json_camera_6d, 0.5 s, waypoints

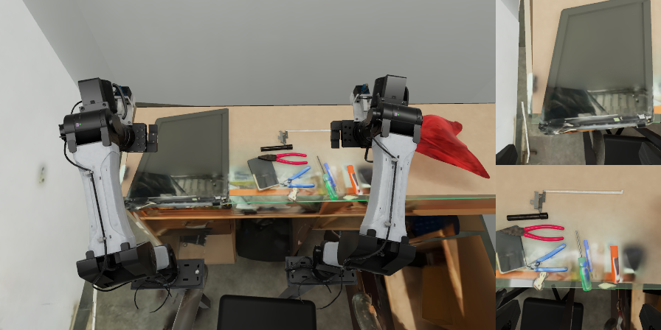R 272 -72 784, -2 3 100, 100 -1 2, 95. L -286 -62 755, -5 0 100, 100 -1 5, 95. Camera 937, 2 -49 -87
{"right": {"position": [0.272, -0.072, 0.784], "rotation": [-0.009, -0.999, 0.032, 1.000, -0.008, 0.019], "gripper": 0.095}, "left": {"position": [-0.286, -0.062, 0.755], "rotation": [-0.008, -1.000, 0.001, 0.999, -0.008, 0.046], "gripper": 0.095}}

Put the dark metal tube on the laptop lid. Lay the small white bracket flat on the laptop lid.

{"right": {"position": [0.249, -0.022, 0.823], "rotation": [0.162, -0.986, 0.034, 0.987, 0.162, -0.002], "gripper": 0.056}, "left": {"position": [-0.238, -0.069, 0.791], "rotation": [0.199, -0.979, 0.053, 0.977, 0.194, -0.085], "gripper": 0.032}}
